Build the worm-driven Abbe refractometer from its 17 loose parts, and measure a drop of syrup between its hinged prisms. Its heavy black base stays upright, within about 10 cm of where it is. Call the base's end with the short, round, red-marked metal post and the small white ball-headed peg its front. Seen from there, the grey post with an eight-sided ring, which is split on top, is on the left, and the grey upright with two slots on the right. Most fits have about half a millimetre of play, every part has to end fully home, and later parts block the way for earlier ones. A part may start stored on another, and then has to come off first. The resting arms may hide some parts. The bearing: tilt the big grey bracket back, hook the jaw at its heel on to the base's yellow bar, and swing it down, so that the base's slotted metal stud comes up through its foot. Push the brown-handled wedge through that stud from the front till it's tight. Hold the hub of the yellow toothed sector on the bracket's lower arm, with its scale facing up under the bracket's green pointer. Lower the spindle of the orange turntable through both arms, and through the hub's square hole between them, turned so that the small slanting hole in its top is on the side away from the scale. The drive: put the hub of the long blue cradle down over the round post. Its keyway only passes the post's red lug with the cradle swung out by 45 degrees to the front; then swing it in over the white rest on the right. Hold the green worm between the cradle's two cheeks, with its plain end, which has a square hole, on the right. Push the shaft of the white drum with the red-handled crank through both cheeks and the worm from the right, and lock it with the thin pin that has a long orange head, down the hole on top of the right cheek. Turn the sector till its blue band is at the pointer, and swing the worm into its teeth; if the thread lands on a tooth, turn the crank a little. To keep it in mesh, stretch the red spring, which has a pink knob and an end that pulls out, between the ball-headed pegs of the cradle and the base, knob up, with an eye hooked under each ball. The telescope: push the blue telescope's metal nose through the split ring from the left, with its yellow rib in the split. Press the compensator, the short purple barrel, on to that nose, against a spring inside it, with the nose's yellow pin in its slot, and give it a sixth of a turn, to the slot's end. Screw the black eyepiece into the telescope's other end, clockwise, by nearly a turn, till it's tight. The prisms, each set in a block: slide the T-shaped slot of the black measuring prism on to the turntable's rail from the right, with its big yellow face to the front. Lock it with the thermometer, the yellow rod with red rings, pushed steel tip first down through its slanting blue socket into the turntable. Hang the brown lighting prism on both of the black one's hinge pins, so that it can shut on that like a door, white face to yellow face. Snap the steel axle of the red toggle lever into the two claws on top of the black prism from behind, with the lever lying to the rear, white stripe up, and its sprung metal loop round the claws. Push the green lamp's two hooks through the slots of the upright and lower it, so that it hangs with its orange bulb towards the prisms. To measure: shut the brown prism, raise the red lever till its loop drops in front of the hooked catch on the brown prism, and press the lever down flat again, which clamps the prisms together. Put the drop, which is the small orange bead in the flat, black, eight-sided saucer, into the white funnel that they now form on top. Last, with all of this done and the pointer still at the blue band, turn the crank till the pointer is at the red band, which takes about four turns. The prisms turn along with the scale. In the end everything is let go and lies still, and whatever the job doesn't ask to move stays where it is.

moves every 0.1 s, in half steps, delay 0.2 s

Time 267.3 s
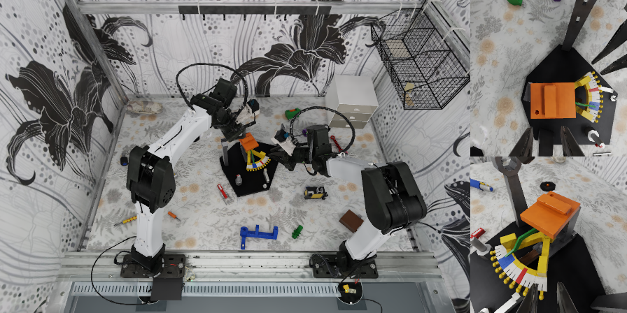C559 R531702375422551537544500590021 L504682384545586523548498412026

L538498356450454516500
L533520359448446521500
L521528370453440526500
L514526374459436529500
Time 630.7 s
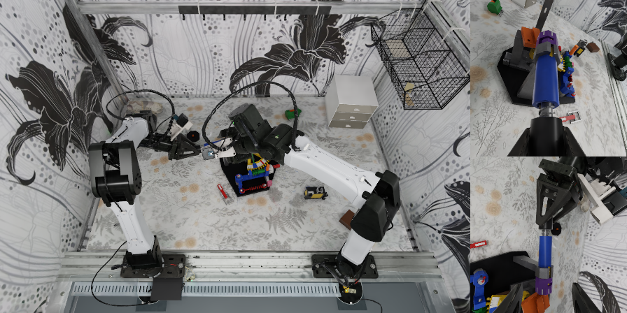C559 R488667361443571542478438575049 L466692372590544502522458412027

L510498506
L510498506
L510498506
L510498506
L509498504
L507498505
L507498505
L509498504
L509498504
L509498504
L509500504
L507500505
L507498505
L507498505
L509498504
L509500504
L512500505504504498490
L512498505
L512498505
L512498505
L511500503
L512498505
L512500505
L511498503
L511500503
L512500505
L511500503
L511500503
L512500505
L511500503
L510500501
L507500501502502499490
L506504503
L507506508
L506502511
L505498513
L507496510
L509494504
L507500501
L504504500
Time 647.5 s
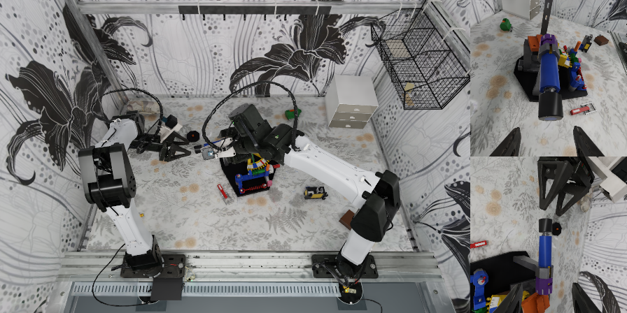C559 R488667361443571542478438575050 L459689373590543511521479405050

L503496496492500493500
L503496496490500494500
L503498496493500495500
L503498496493500495500
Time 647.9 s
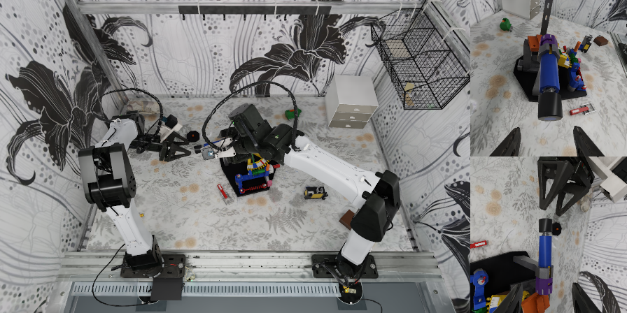C559 R488667361443571542478438575050 L459689373590543510521478405050

L503500496493500495500
L503500496493500495500
L503498496493500495500
L503500496493500495500
L503500496493500495500
L503500496493500495500
L503500496493500495500
L503500496493500495500
L501498497493500495500
L502498499
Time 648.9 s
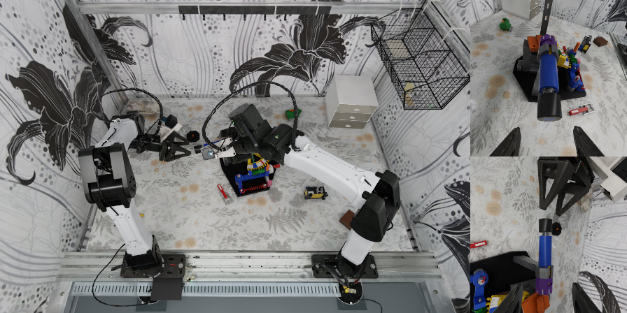C559 R488667361443571542478438575050 L459689373590543510521477405050

hold
hold
hold
hold
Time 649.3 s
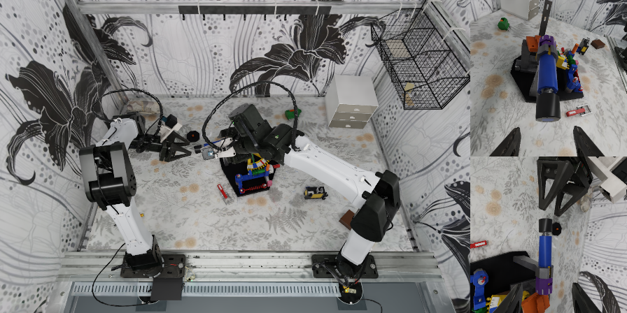C559 R488667361443571542478438575050 L459689373590542509521474406050

hold
hold
hold
hold
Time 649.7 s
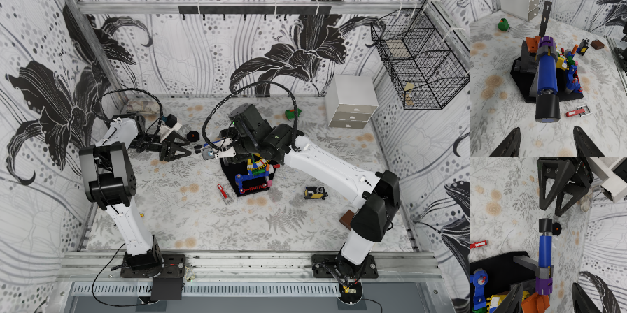C559 R488667361443571542478438575050 L459688373591541509521474406050

L504504500
L510506501502498499500
L514508501
L513508500
L506504499
hold
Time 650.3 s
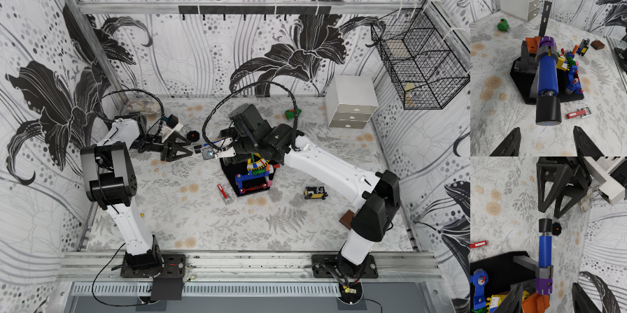C559 R488667361443571542478438575050 L461690373591541508521474406050

L501496497
L501496497
L502496495
L500496496
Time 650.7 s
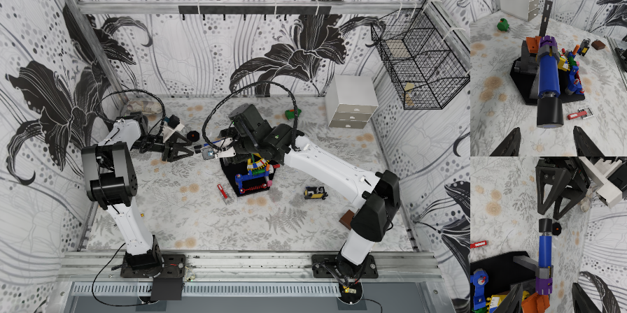C559 R488667361443571542478438575050 L461690373591541509521474406050

L502496495
L502496495
L502496495
L502496495
L502496495
L501494497
L500492500
L500494500
hold
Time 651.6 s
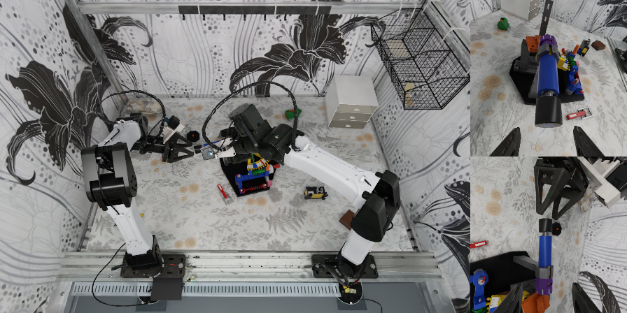C559 R488667361443571542478438575050 L461690373591541510522474406050

hold
hold
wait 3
L510504501
L517508502
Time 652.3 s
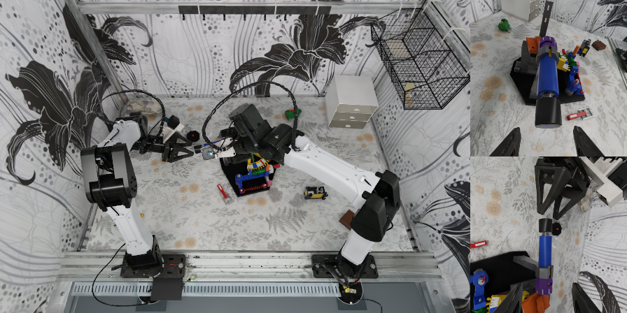C559 R488667361443571542478438575050 L461690373591541510522475406050

L520508503
L519506506
L515506508
L513506507
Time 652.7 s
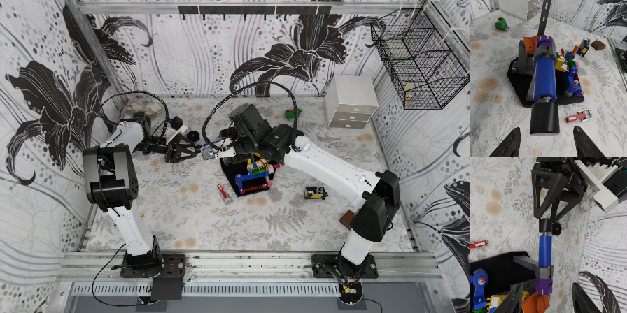C559 R488667361443571542478438575050 L464691372591541509521474406050

L514506508
L514506508
L509502509
L504500507
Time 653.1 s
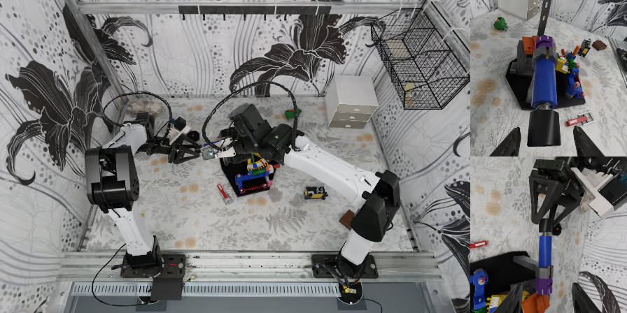C559 R488667361443571542478438575050 L466692373591541509521474406050

L499498507
L498498505
L500498504
hold
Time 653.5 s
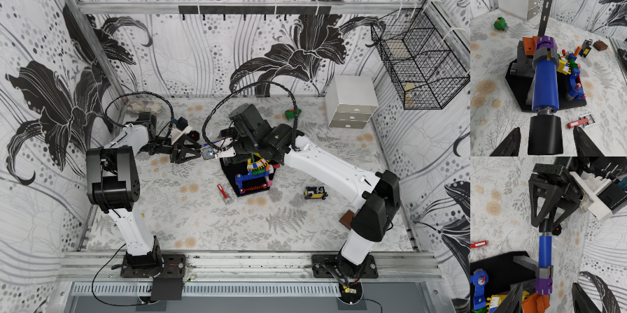C559 R488667361443571542478438575050 L467692373591541509522474406050

hold
hold
L499498503503500501460
L499500503503500501460
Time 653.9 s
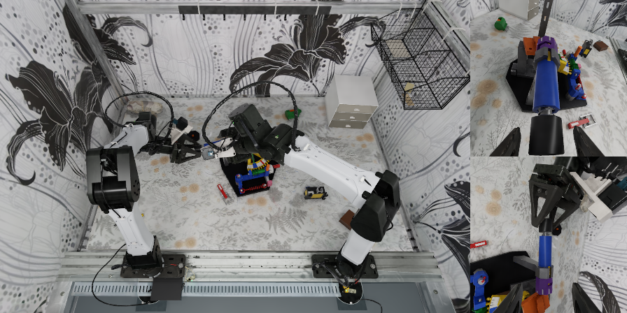C559 R488667361443571542478438575050 L467692373591541510522474406050

L498500501503500501468
L498500501503500501472
L500500500502500499472
L500500500500500500472
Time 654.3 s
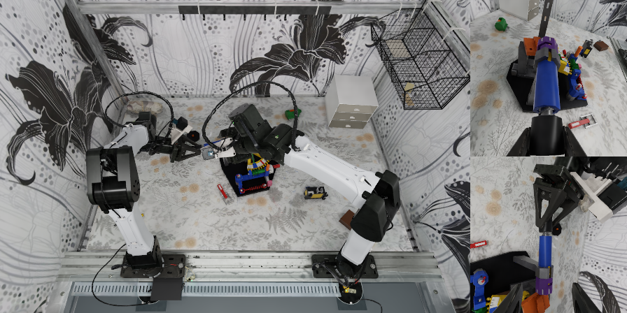C559 R488667361443571542478438575050 L467692373591541510522475406028

hold
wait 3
L502496504513502516490
L505494504525502530490
L504494507545502532490
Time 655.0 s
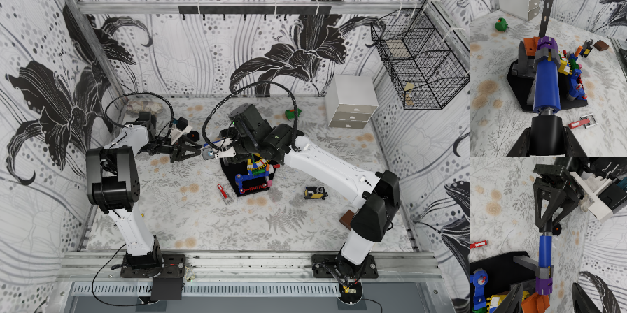C559 R488667361443571542478438575050 L467692373590541510522475406028

L502498508557500530490
L503502510563500523490
L504502511565500519490
L504502511567502518490
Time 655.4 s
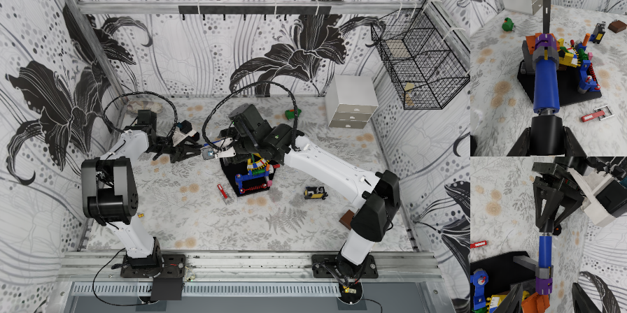C559 R488667361443571542478438575050 L467691373583551522524504403028

L507500512567502518490
L507500512567502518490
L507498512570502519490
L507498512571504518490
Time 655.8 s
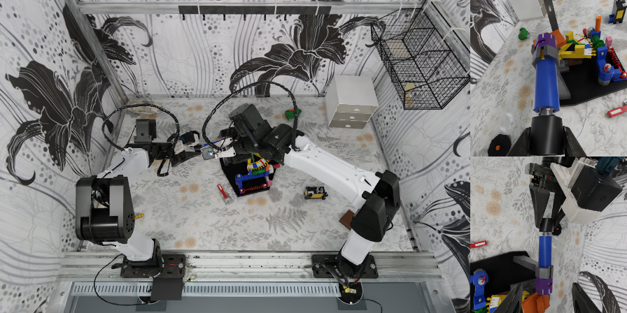C559 R488667361443571542478438575050 L467691374578548540523537410028

L507496512571504518490
L507496512572504520490
L507494512572502520490
L506496511572502520490
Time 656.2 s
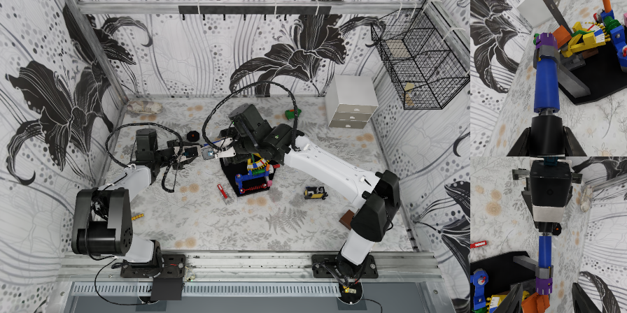C559 R488667361443571542478438575050 L467691374575538554519566427028

L506496511572500520490
L506494511573500522490
L506494511575500521490
L505494509556500515490
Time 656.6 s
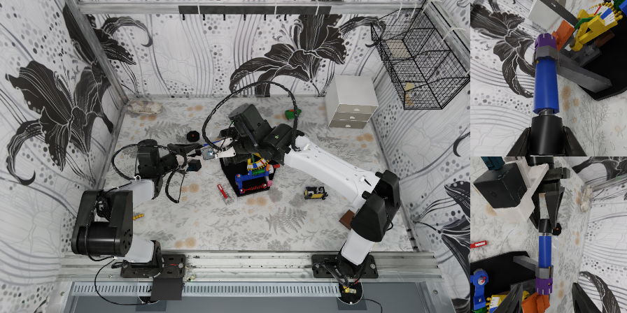C559 R488667361443571542478438575050 L467690374572525565512587453028

L504494507535500510490
L503496505520500507490
L503498505512498505490
L503500505509498504490
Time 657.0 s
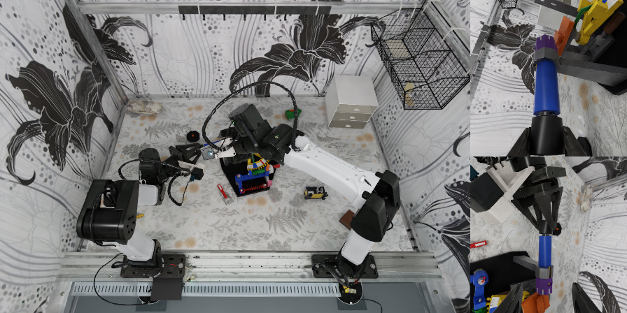C559 R488667361443571542478438575050 L467690374572515568507596471028

L501500506508498502490
L502500508508498502490
L503500505507498501490
L503500505505498502490
